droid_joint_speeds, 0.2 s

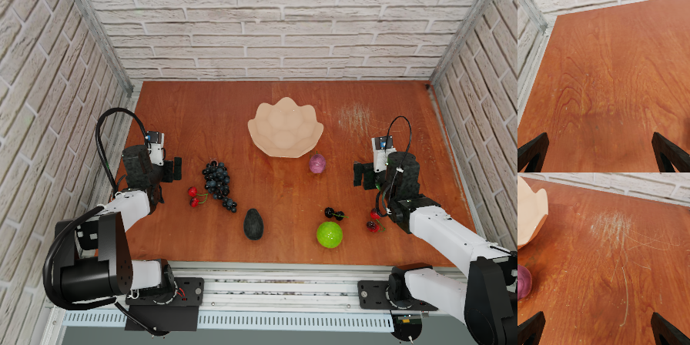R joints 10 65 24 10 6 -3, 339 -263 118, 86 4 -52, 10 -99 10, 92. L joints 9 77 27 17 3 13, 363 354 97, 83 8 -55, -1 -99 -15, 92. Camera -131 34 862, 50 3 -86, 2 -100 -2

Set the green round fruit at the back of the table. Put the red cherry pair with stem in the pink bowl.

[0.26, -0.48, 0.04, -0.79, 0.03, 0.04, 0.00, 0.10, -0.09, 0.29, -0.82, 0.37, 0.64, 0.00]
